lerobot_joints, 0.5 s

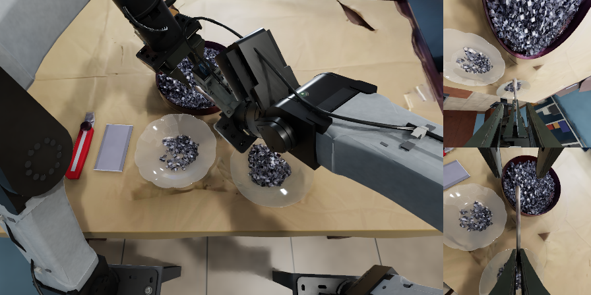R joints 38 86 59 -30 5 -15, 306 -4 128, 48 28 -83, 73 -65 21, 8. L joints -13 117 114 -86 23 -60, 365 73 172, -9 -39 -92, 73 -65 21, 36. Camera 59 1 549, 40 3 -92, 4 -100 -2
{"right_j1.pos": 38.3, "right_j2.pos": 85.6, "right_j3.pos": 59.4, "right_j4.pos": -30.2, "right_j5.pos": 4.8, "right_j6.pos": -14.8, "right_grip.pos": 9, "left_j1.pos": -13.5, "left_j2.pos": 117.4, "left_j3.pos": 114.1, "left_j4.pos": -86.2, "left_j5.pos": 23.4, "left_j6.pos": -60.0, "left_grip.pos": 39}

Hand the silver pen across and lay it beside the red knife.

{"right_j1.pos": 38.3, "right_j2.pos": 85.5, "right_j3.pos": 59.4, "right_j4.pos": -30.2, "right_j5.pos": 4.8, "right_j6.pos": -14.8, "right_grip.pos": 2, "left_j1.pos": -14.5, "left_j2.pos": 117.3, "left_j3.pos": 110.1, "left_j4.pos": -82.1, "left_j5.pos": 23.3, "left_j6.pos": -61.0, "left_grip.pos": 38}
